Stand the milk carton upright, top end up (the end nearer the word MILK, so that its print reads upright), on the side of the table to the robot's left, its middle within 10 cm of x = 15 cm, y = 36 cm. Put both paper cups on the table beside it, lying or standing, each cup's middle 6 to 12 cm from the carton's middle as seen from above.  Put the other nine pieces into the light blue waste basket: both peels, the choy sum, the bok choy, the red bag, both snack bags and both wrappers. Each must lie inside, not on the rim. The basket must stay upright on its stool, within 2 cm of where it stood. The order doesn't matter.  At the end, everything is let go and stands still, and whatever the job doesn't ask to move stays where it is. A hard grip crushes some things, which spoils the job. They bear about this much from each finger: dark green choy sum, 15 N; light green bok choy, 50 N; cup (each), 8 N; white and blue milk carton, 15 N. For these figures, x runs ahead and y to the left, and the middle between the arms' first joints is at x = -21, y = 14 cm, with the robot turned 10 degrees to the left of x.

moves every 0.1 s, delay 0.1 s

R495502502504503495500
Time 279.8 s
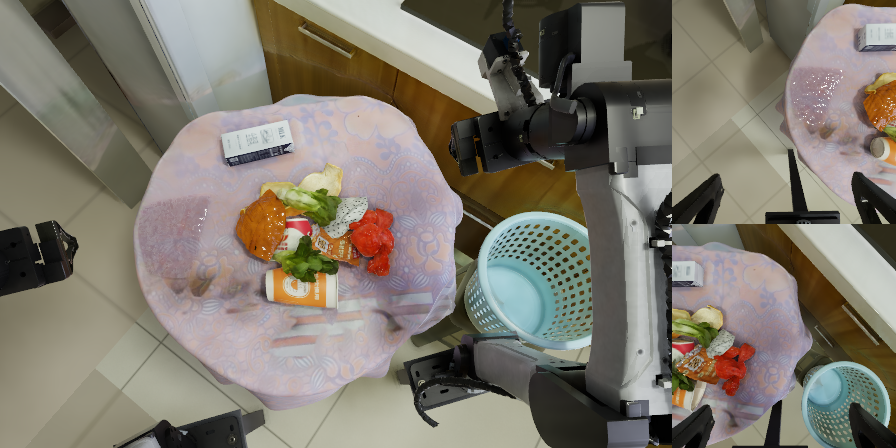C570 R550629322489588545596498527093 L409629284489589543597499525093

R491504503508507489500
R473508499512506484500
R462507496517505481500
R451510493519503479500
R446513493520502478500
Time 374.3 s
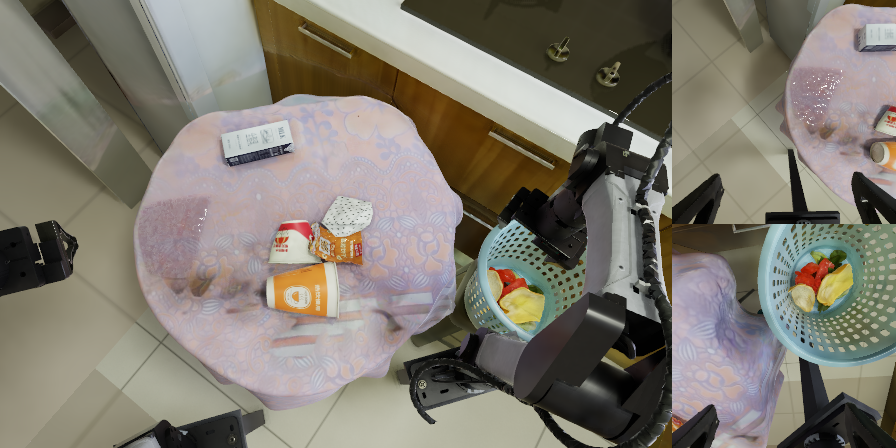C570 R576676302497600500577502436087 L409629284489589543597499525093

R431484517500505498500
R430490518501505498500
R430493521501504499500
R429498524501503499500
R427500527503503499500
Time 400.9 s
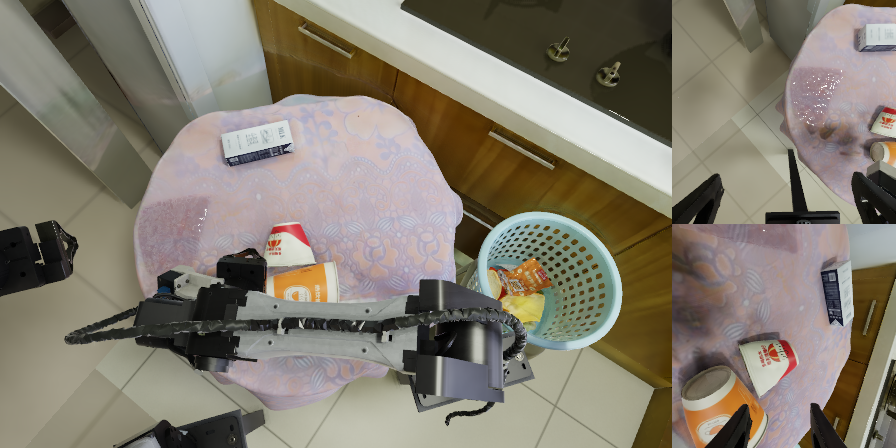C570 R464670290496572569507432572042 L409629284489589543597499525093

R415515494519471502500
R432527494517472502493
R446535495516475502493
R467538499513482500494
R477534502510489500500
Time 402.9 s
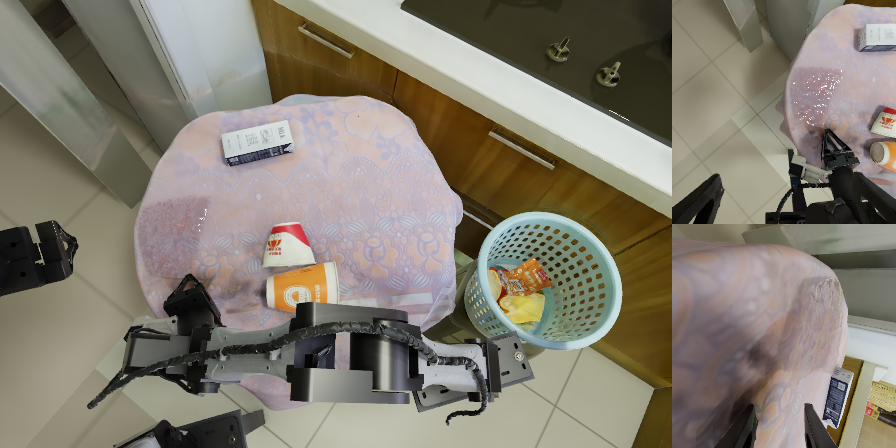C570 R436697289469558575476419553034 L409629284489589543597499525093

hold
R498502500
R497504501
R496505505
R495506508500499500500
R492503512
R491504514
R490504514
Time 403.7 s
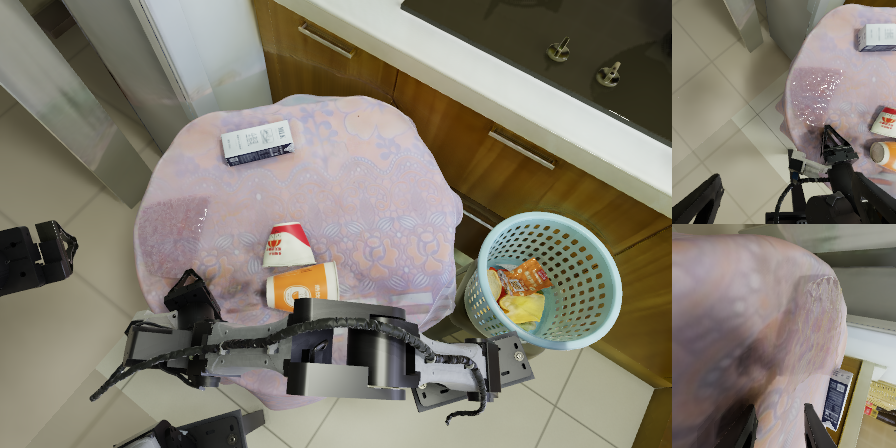C570 R436697292469557576476418552034 L409629284489589543597499525093

R488504514498498499500
R489504512497498499500
R489504511497498500500
R492504505497498500466
R492504500497498500466
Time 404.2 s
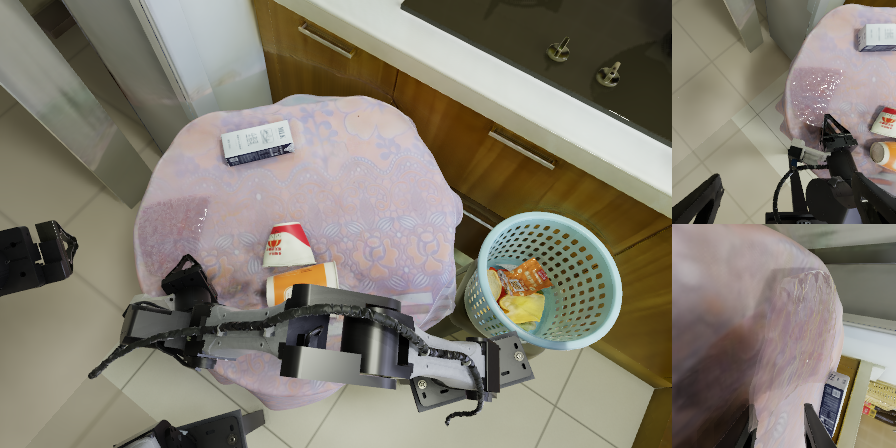C570 R434698298470556577477417551024 L409629284489589543597499525093

R492502497497498500486
R494504495497497499500
R496507495497497498500
R497507495497497498500
R497507495497497498500
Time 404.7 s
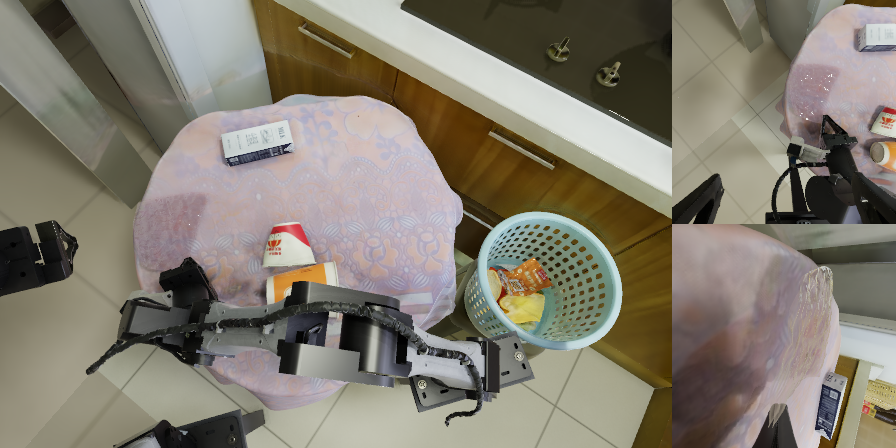C570 R433697299470555578479417551002 L409629284489589543597499525093

R502500496497498496499
R506493495497498495499
R510479496497498494499
R514466496497498494499
R515446497497498495499
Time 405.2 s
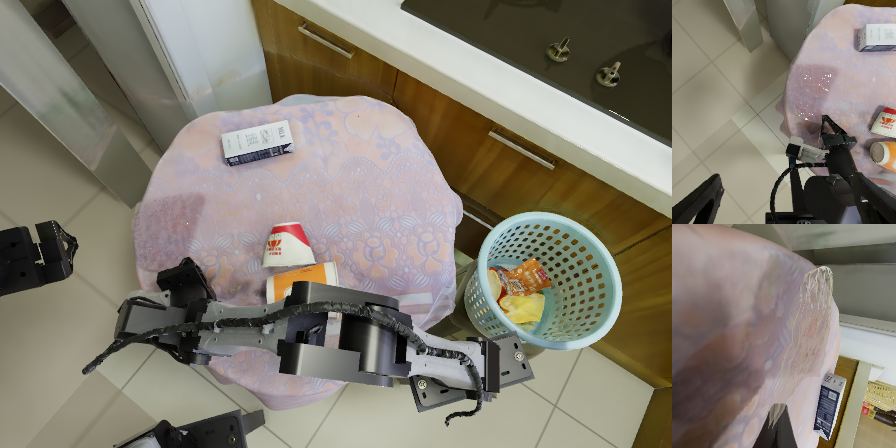C570 R433695299471557577476418552001 L409629284489589543597499525093

R514431499498499497499
R507426502501500503499
R501425505502501509499
R502444505503502508499
R502461505503502507499
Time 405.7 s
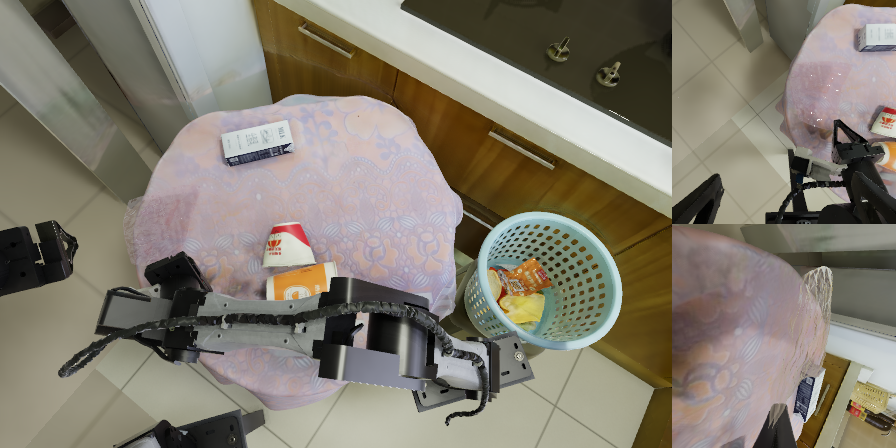C570 R435679297471561573471421554001 L409629284489589543597499525093

R503473504503502505499
R503475504503502505499
R502474504503502506499
R501474505503502506499
R501475504502502506500
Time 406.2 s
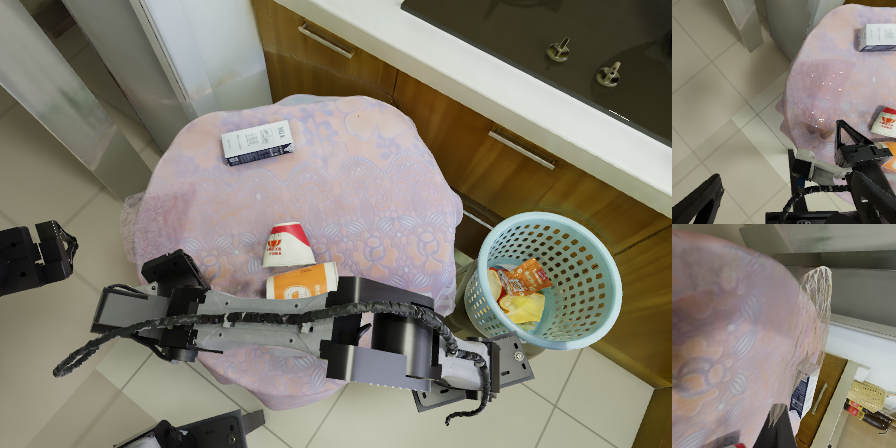C570 R435677297470561573471421554001 L409629284489589543597499525093

R501480504502502505500
R501489504502502503500
R501497503
hold
R499502501
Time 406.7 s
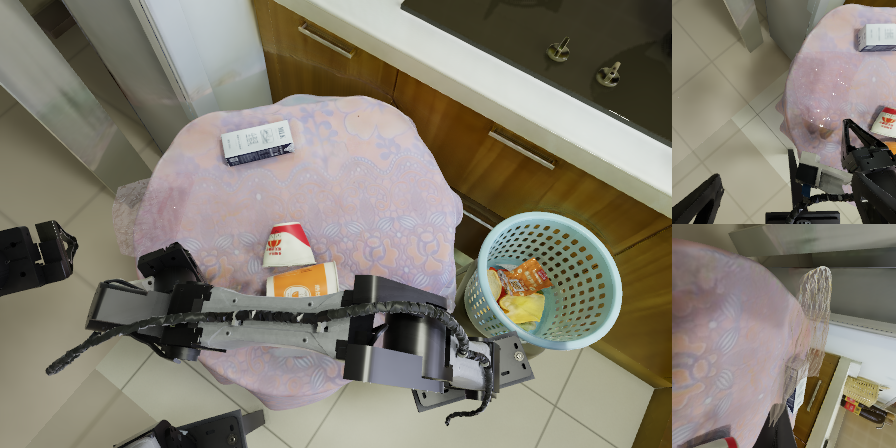C570 R436671298469558575475419553001 L409629284489589543597499525093

R499502500
R499502500
R499502500
R499502500
R499503499
R499503500
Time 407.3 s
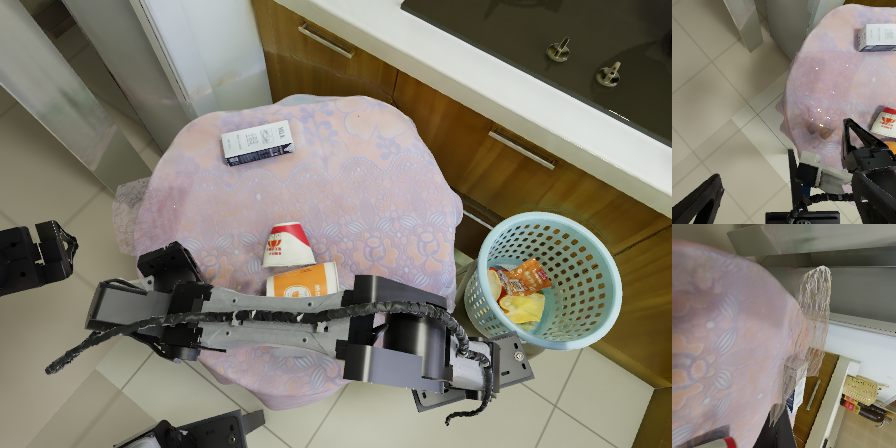C570 R435670299469558575476419553001 L409629284489589543597499525093

R500503500
R517503499497506499500
R535504498495511498500
R559501496493518496500
R578494495491522496500
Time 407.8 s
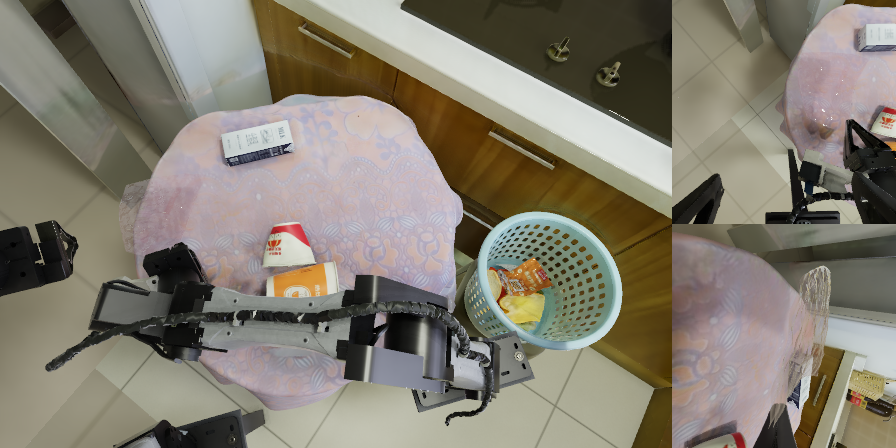C570 R441672298475561575480421557001 L409629284489589543597499525093

R589485494491524497500
R595483494490526497500
R597485493490526495500
R597489492489526494500
R597493490487526494500
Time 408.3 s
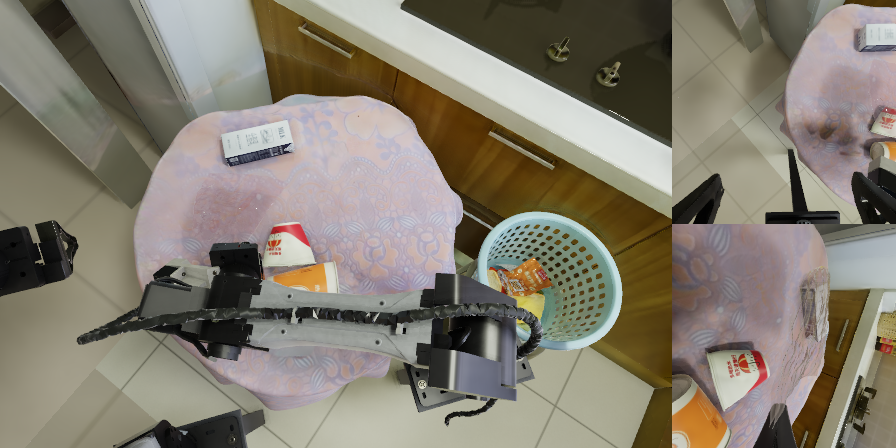C570 R472664297496568573501427568001 L409629284489589543597499525093

R597493488486526494500
R596495488486525495500
R594496486486524496500
R594500486486523498500
R592501485487522499500
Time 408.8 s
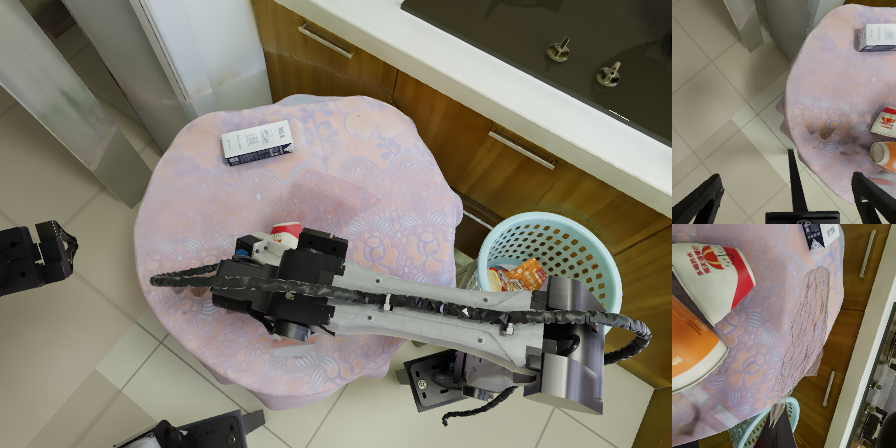C570 R501660295514576563523435573001 L409629284489589543597499525093

R591504484486521500500
R589505484486520501500
R586506484485517500500
R583507484484513499500
R579507485483508500500
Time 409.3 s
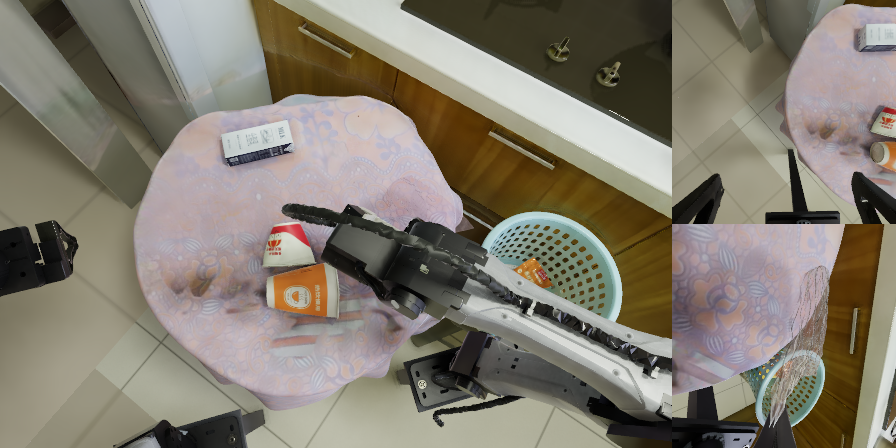C570 R535658294525584549553446566001 L409629284489589543597499525093

R575508487483505501500
R574507490485505503500
R571507494487505505500
R571513498490509506500
R570519503491511507500
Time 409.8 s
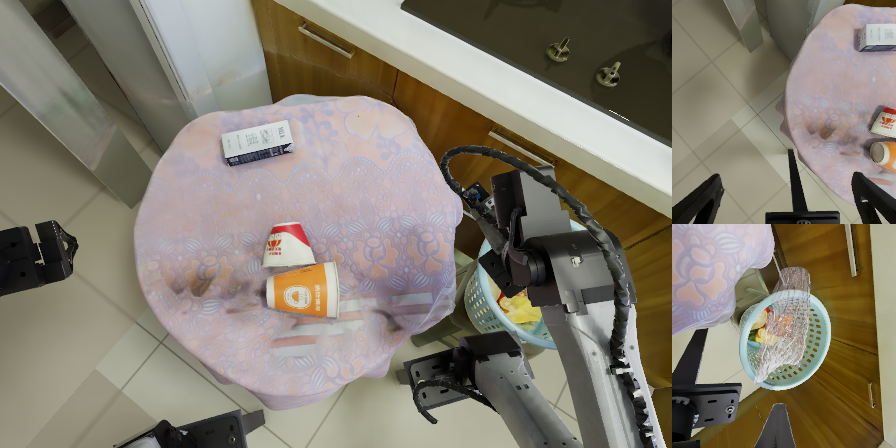C570 R572657290534589530577456546000 L409629284489589543597499525093

R563536508494508505500
R558549512497505504500
R541564513501500502500
R530569515505498499500
R515573516507495498500
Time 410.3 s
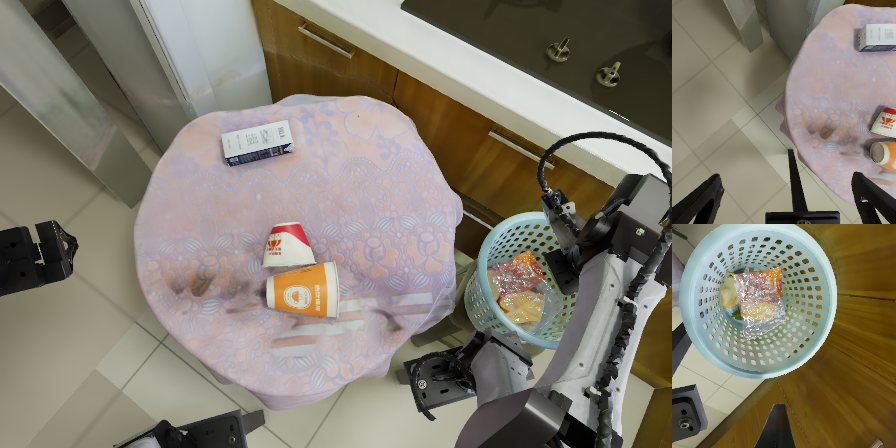C570 R598675288534593511589464529000 L409629284489589543597499525093

R508575517507494498500
R503570515506495499500
R502565513505495500500
R500551511505496500500
R499542509504496501500
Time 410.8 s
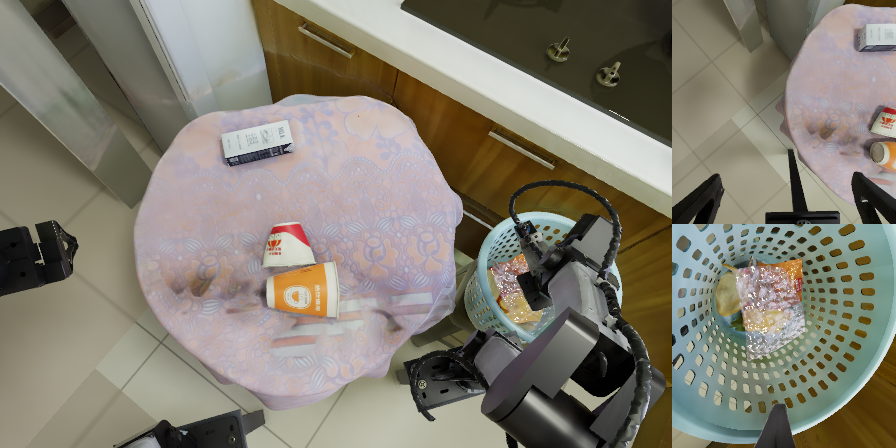C570 R599706287533594510589466531000 L409629284489589543597499525093

R495532503502496502500
R490530498499496505500
R489520497499496505500
R490512498499496505500
R492506500500496504540
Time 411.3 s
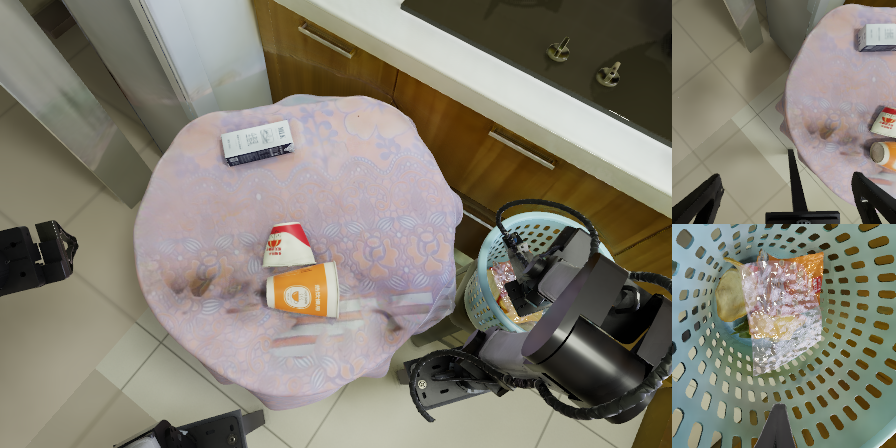C570 R598717286532594509589467531000 L409629284489589543597499525093

R491505498500496504540
R490506497499496505527
R489506496498497505500
R490506496498497504500
R491505496498498504500
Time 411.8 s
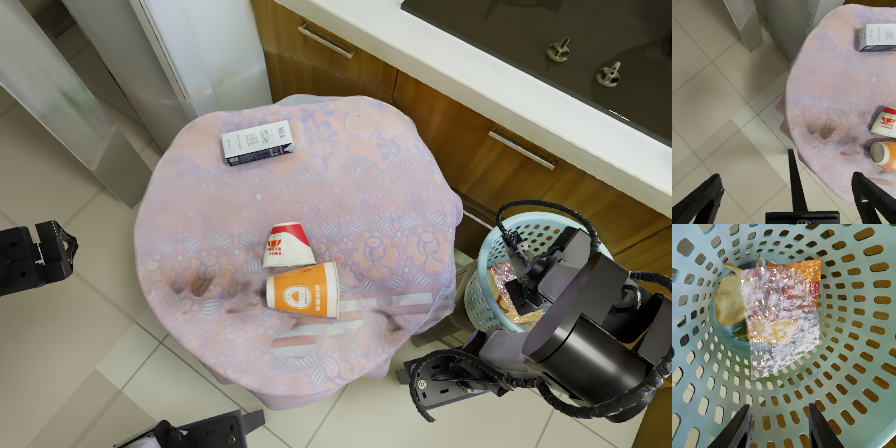C570 R598718287532594511589467532040 L409629284489589543597499525093

R493504496498498503500
R496502498
R498501499
hold
hold
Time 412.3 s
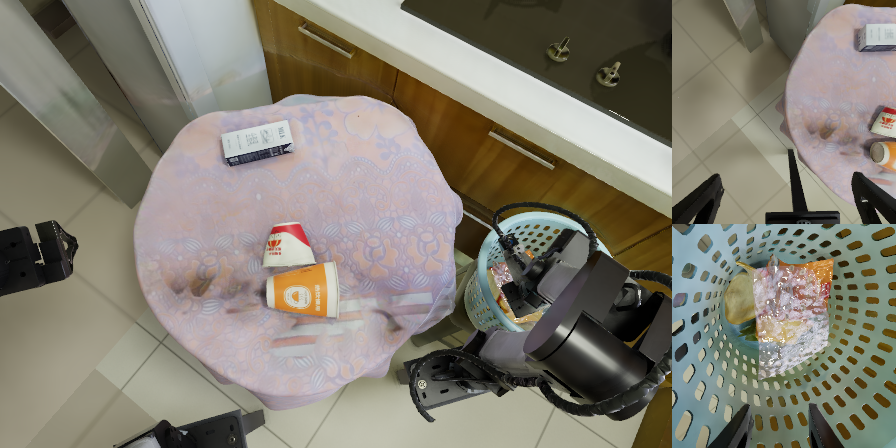C570 R596719286529595510589470534040 L409629284489589543597499525093

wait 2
R491493489496501503500 L505505505501498501500
R481485479491501506500 L511510510502496501500
R479468481491499511500 L524520515501496501500
R481455487491499514500 L533525518502495501500
R495443499492500518500 L542531521502496500500
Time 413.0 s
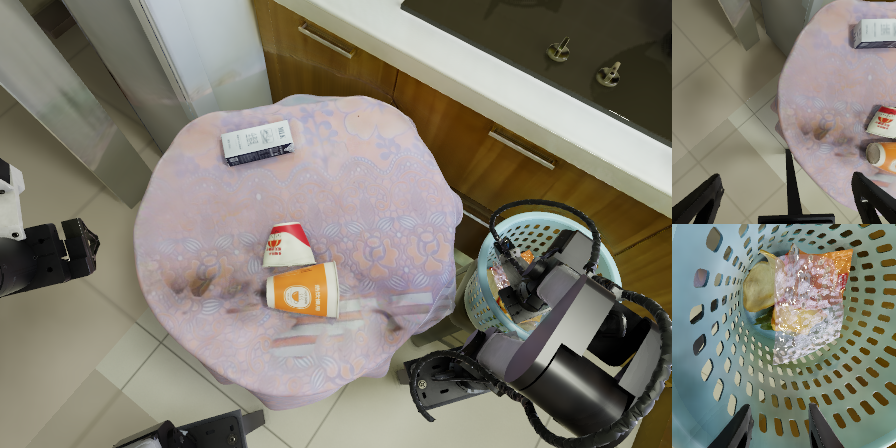C570 R592713283523597505590477537040 L415634286490590542597499524093

R502437505492500522500 L546534523502496500500
R508443506492500521500 L548536525502496500500
R508451506493500519500 L549537526502496500500
R506466504495500514500 L549539527502497500500
R508474504497500509500 L550542527501497499500
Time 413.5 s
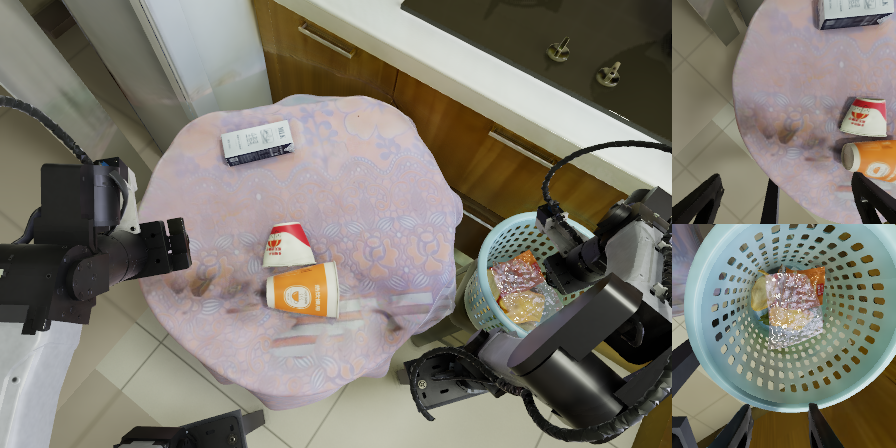C570 R600691290507600502593493535040 L439649293494592540598499517093

R503484502498500506500 L551543527500497499500
R500490500499500504500 L552542526500498499500
R498494498 L553540525500498500500
R499495499 L553540523499498501500
R501495500 L547535520499498501500
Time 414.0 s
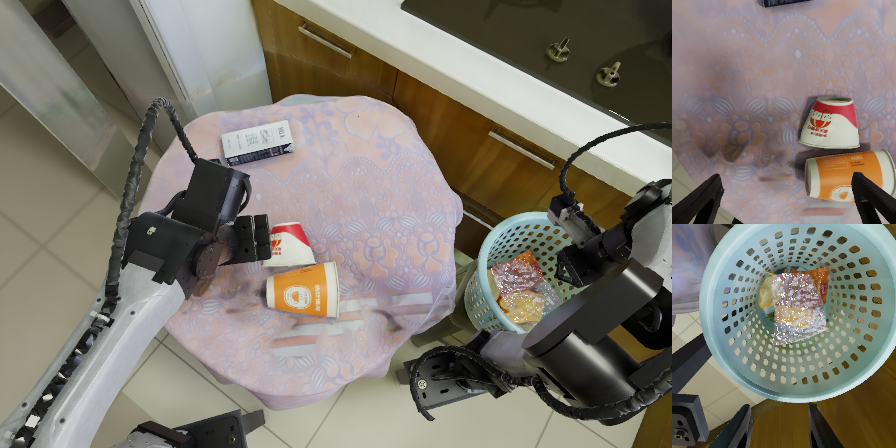C570 R601687291500600499594500535040 L462667300498594535599498512093

R501495501 L541529519500498501500
R502496501 L531516518502498501500
R501497501 L524508516503499501500
L513502511503499501500
L504500507502498502500
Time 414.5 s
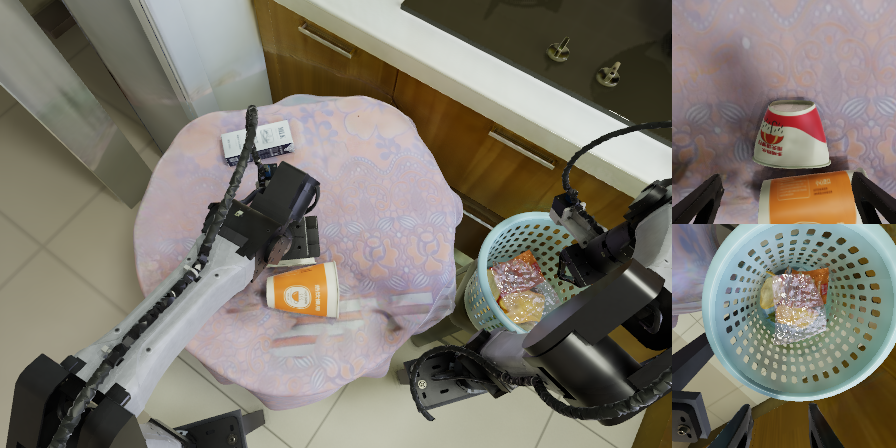C570 R602686291500600500594501535040 L478678304498595531600499509093

L499498506502498502500
L499498505502498502500
L499499505502498502500
L499499504501498502500
L499499504
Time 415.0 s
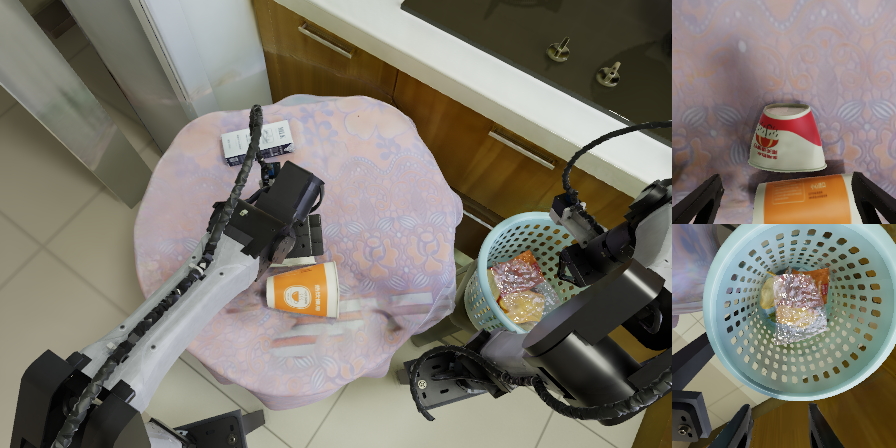C570 R601686291499600500594501535040 L478678305497595532600499510093

L499500502
hold
L499501498
L499501498
L500501498
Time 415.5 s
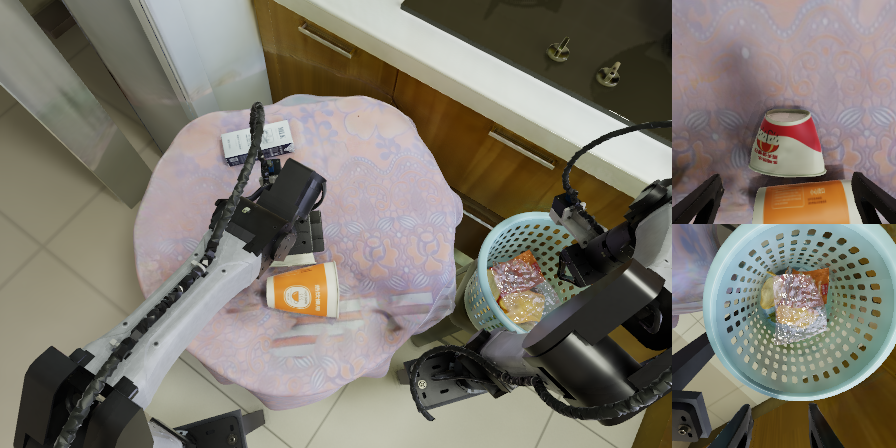C570 R601686291499600500594501535040 L478678306496594533599500511093

L500501498
hold
hold
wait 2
L503509508502503499500
L507518516504505498500
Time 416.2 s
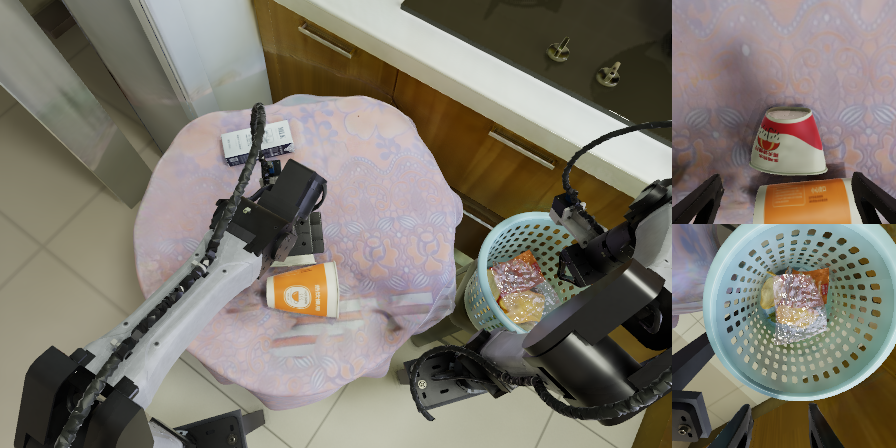C570 R601686291499600500594501535040 L478678306496594533599501511093

L506532519504505498500
L503543517502505499500
L499542512500503499500
L497534510
L497525508500501499500
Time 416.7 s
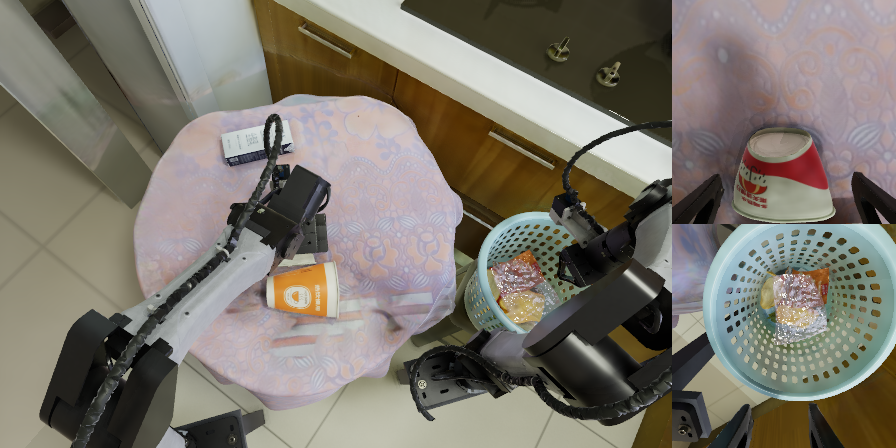C570 R601686291499600500594501535040 L479691310496594534600501508093

L498521505
L498516502499502499495
L497511500499502499495
L497506499499502499495
L497506498499502499495
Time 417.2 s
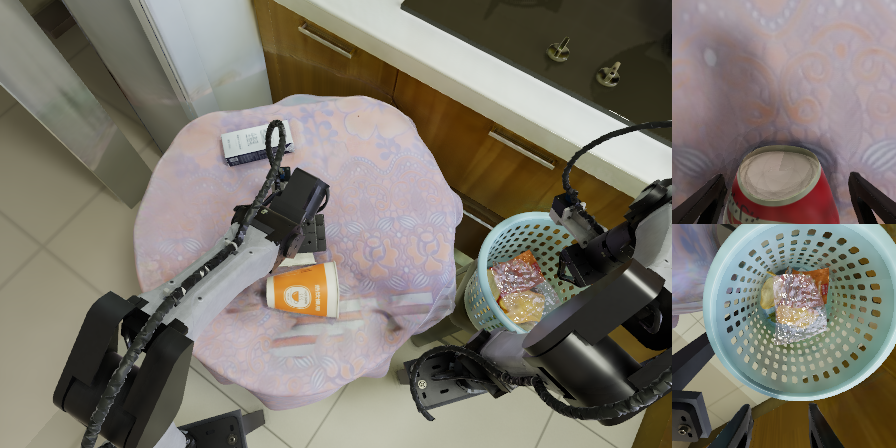C570 R601686291499600500594501535040 L479696312496594534600501508088

L497506497498502499495
L498505497499501499495
L499503498
hold
L501499500
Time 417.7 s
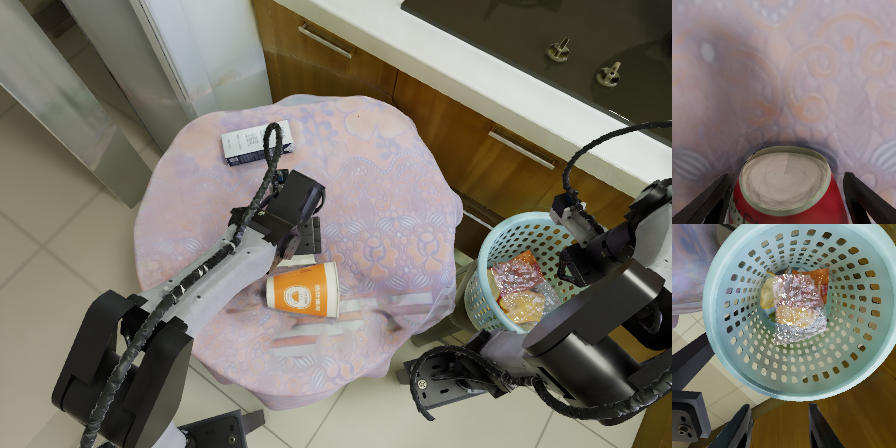C570 R602686291500600500594501535040 L478698311497594533600501507081

L501498501
L500498501
hold
L500498501500500500495
L500498501500500500495
L500498501
hold
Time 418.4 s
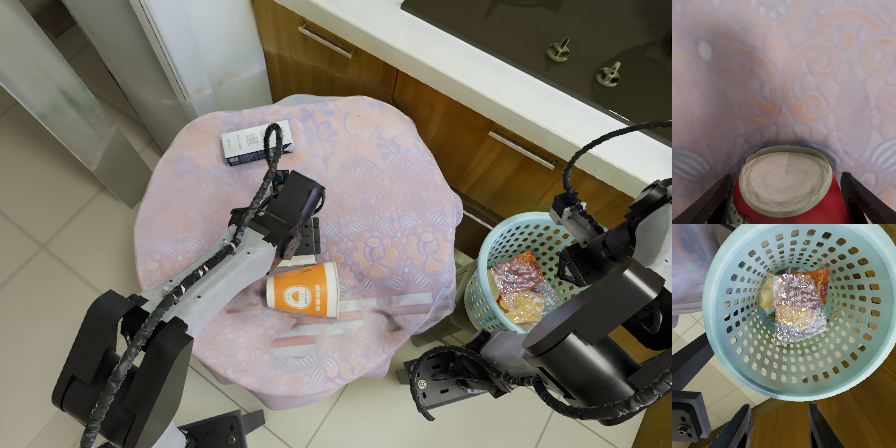C570 R602686291500600500594501535040 L478698311497594533600500507077

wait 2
L501498501500500500495
L501499501500500500495
L501498501500500500495
L501498501500500500509
hold
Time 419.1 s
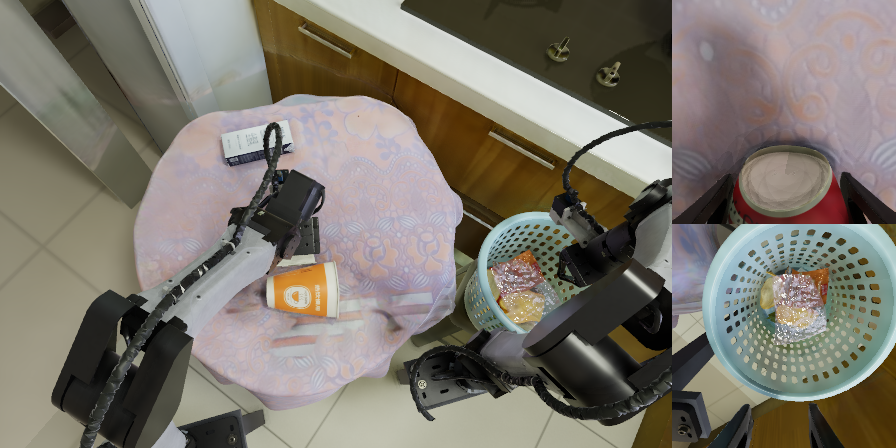C570 R602686291500600500594501535040 L478697311497594533600501507077

L500500500
L498496498499500501500
L496491495497500502500
L495482496497501502500
L494474497497501502500
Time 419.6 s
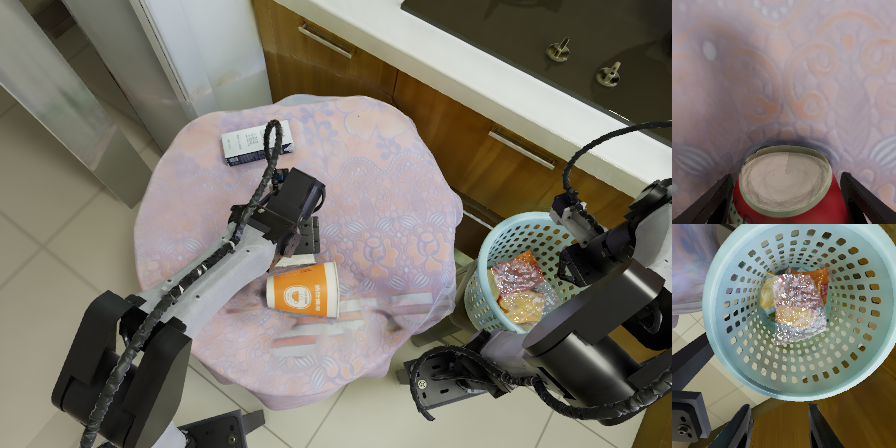C570 R602686291500600500594501535040 L478696311496595531600502507077

L493464500
L492456502500500500500
L495455506503500499500
L496460507504500498500
L498475503
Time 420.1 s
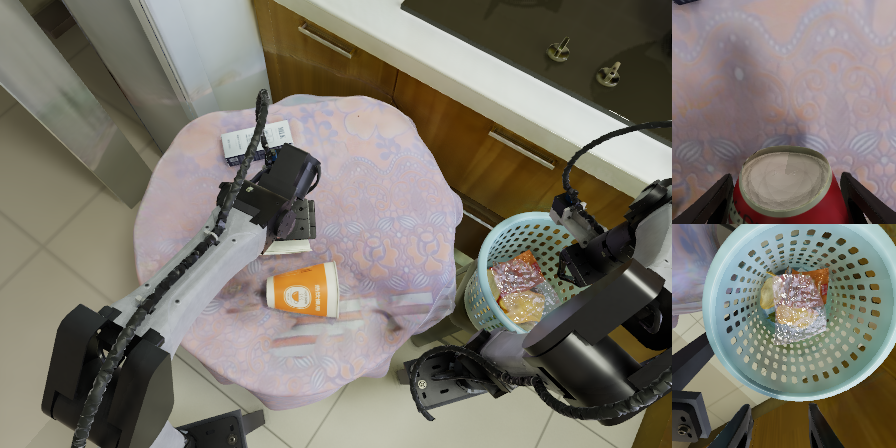C570 R602686291500600500594501535040 L477683314496595532600502507077

L498487499
L498493497
L499494497
L499493499
L500493499
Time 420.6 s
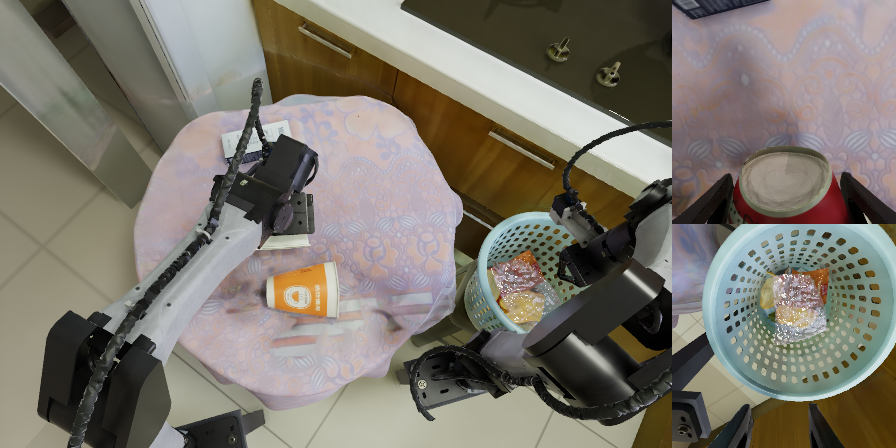C570 R602686291500600500594501535040 L476680315496595532600502507077

L500493500
L500494500
L500497500
hold
hold
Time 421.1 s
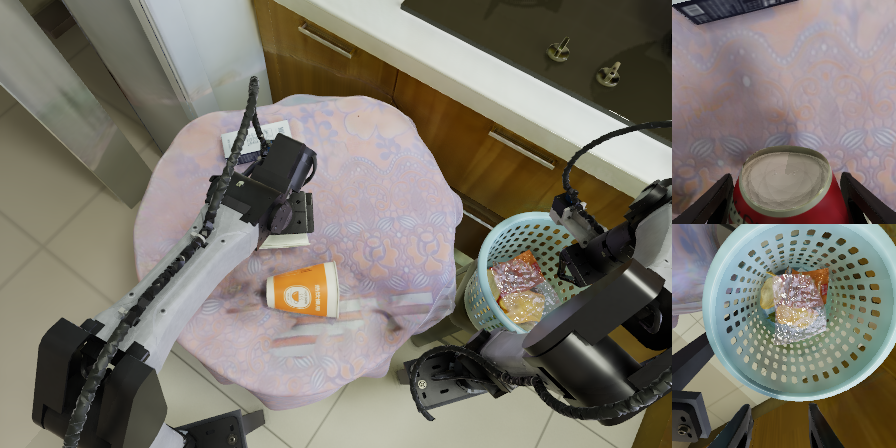C570 R602686291500600500594501535040 L476678315497594533600501507077

hold
L491501505500503500500
L483501510500506500500
L469501518501507500500
L460500524502508500500
L456510530504506499500
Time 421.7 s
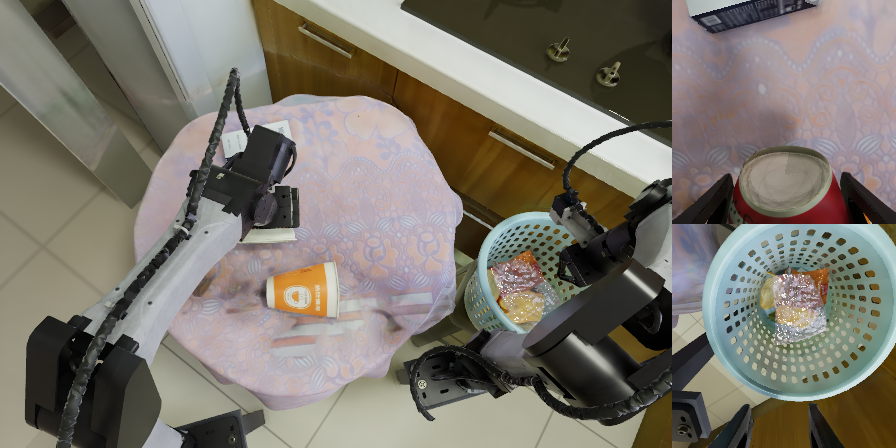C570 R602686291500600500594501535040 L469678318498595532600501504077

L455519534505505499500
L470534526504504499500
L483550515500503500500
L497555503497503500500
L504548500497503500500
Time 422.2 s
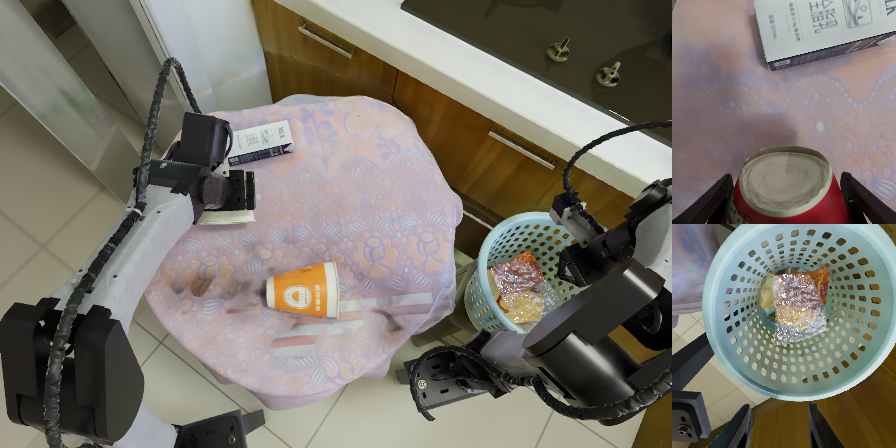C570 R602686291500600500594501535040 L452684327498593537600500504077

L505537499498502500500
L505531498498502500500
L504526498497501500500
L503522497497501500500
L504518497497501500514
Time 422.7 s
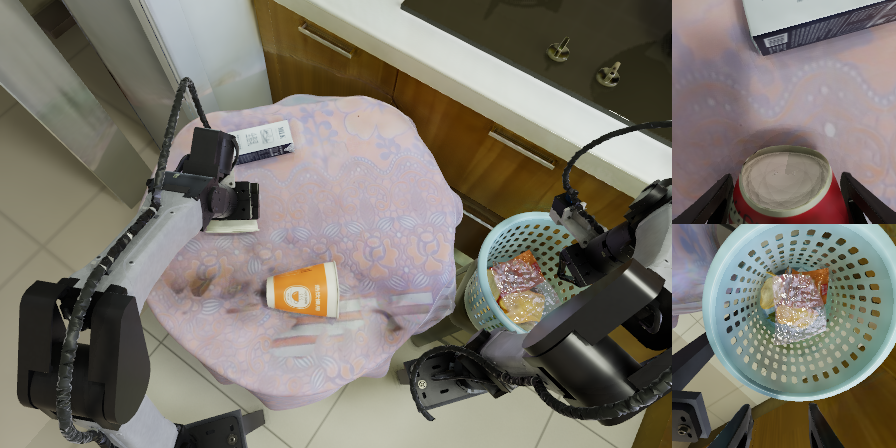C570 R602686291500600500594501535040 L452693326499594535600500503077

L504516497497501500512
L504517496497501500507
L504517496497501500500
L503515496
L502510497
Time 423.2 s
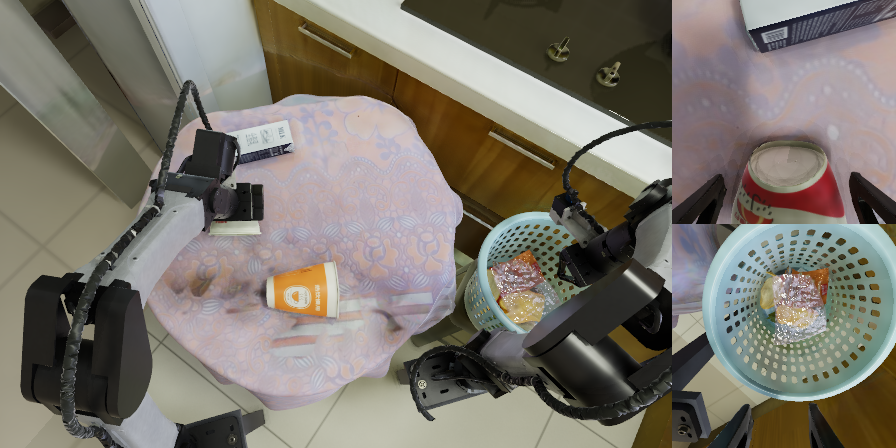C570 R602686291500600500594501535040 L452695326499594534600500503090

L502504499
hold
hold
hold
hold
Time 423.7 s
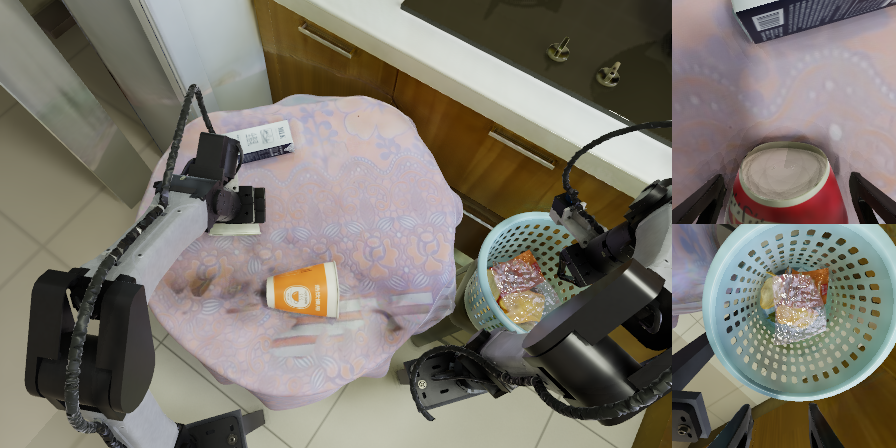C570 R602686291500600500594501535040 L453697326499594533600500502090

hold
L498489493497500501500
L497478486494500501500
L500455483495500501500
L504431487
L511429490503519500500
L515441488503537500500
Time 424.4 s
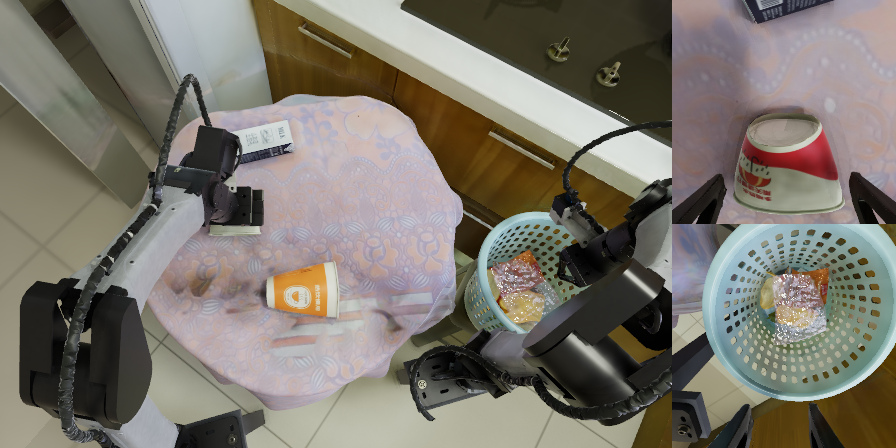C570 R602686291500600500594501535040 L453689322498596527600502500090

L514464478499546501500
L514478472497549502500
L514479469497548502500
L515477467499548501500
L515479465499548501500
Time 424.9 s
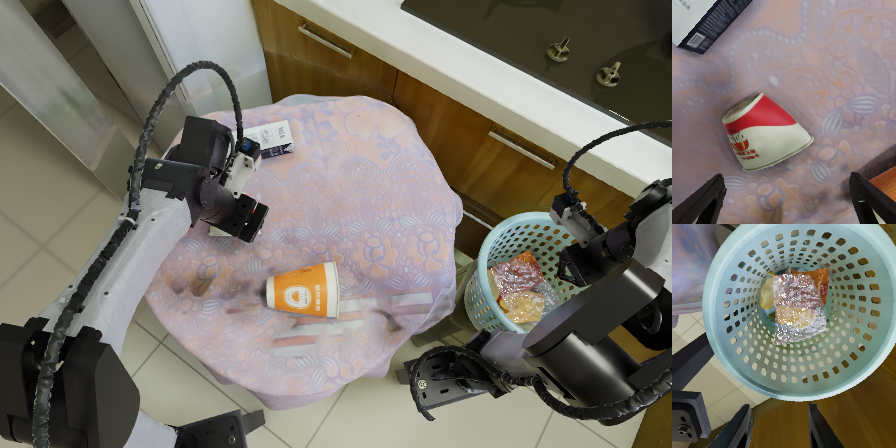C570 R602686291500600500594501535040 L458678315511597523587502451090

L515483463498548501500
L516487461497547501500
L515490460496547501500
L515491462497543501500
L516492463498540500500
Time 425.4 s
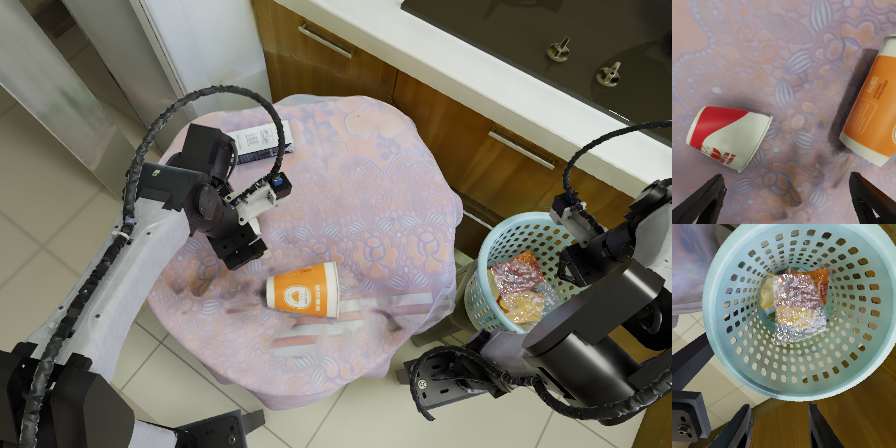C570 R602686291500600500594501535040 L463675304518598512548501413090

L520496456499533500500
L524500450500527500500
L521501452500520499494
L516501462500514499494
L508497481501507498500
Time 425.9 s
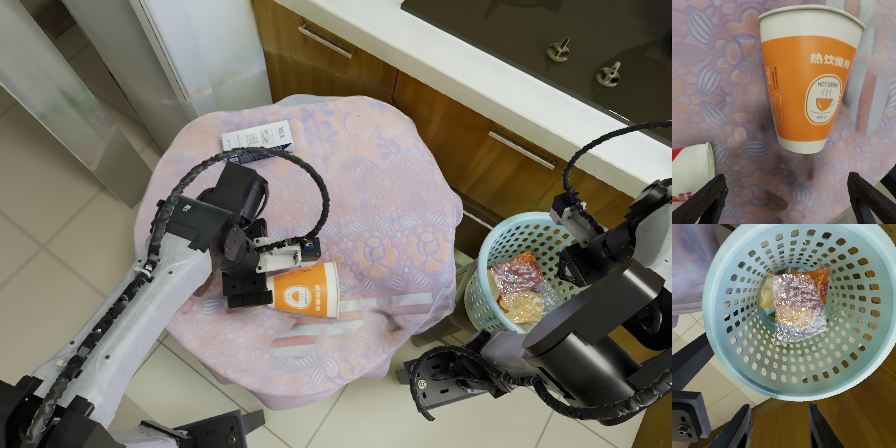C570 R602686291500600500594501535040 L472678287518598501512499401086

L503495492501503498500
L501493498
L501492498
L501492497
L501493497
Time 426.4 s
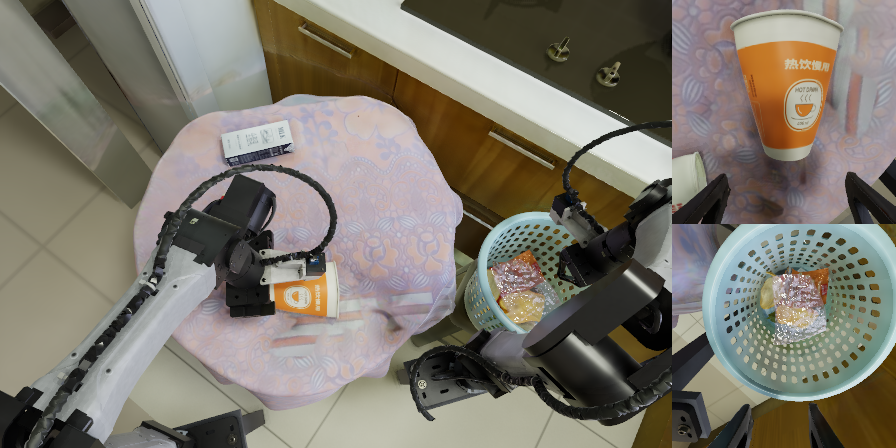C570 R602686291500600500594501535040 L473679284518598500508499400084

L500493497
L500496497
L500498497
L500500498
hold
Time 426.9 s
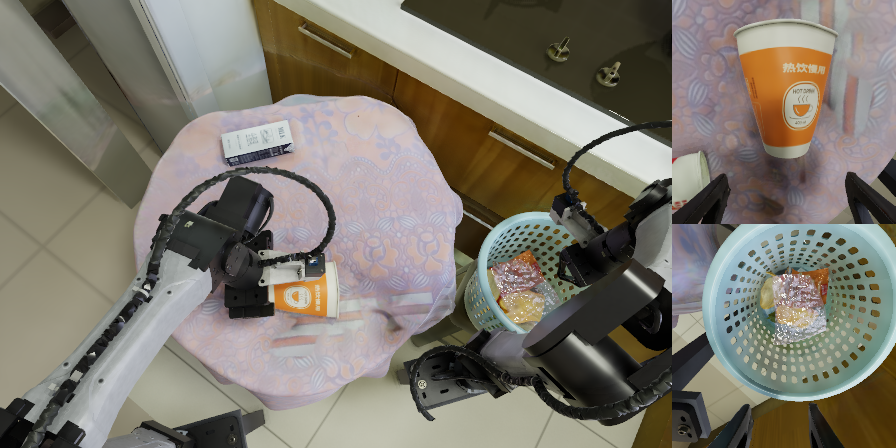C570 R602686291500600500594501535040 L473677284520598501507500400084

hold
hold
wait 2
L504510506502499499500
L509520512505499498500
L511535511504499498500
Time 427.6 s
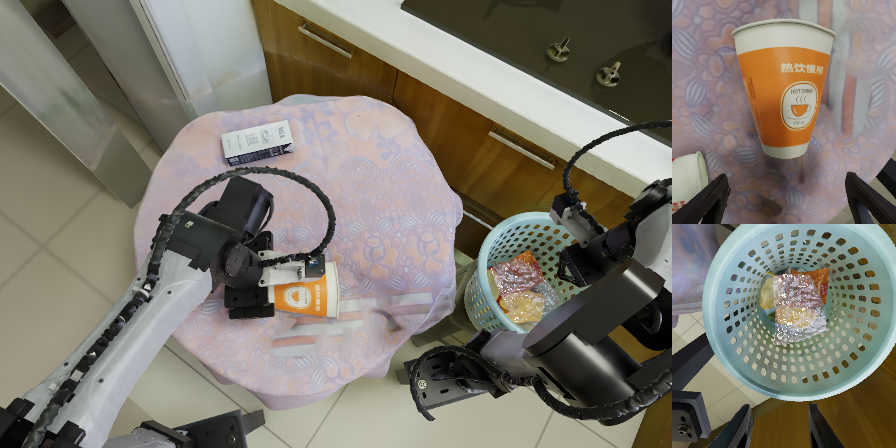C570 R602686291500600500594501535040 L473678284520598502507500400084

L513544509503499499500
L512543506
L510536505501499500500
L507527505501498500500
L505523503499498501500
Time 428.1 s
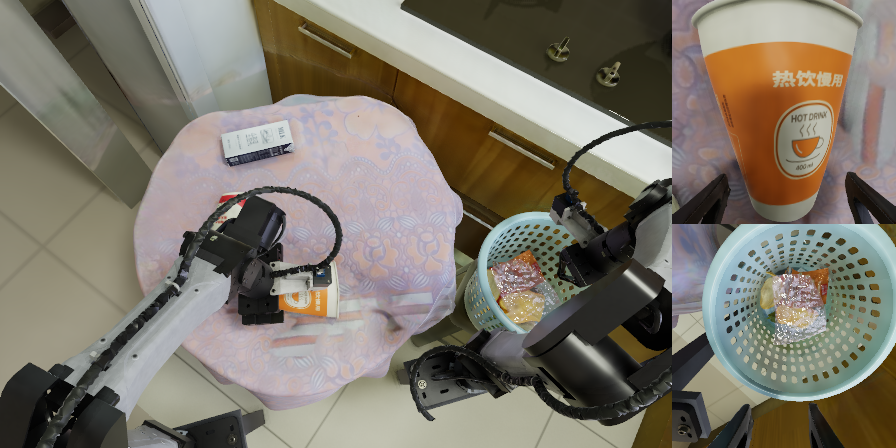C570 R602686291500600500594501535040 L475691284521598501506500400084

L504517501
L503512500
L502508501500499500495
L501507500500499500495
L500507499500499501495
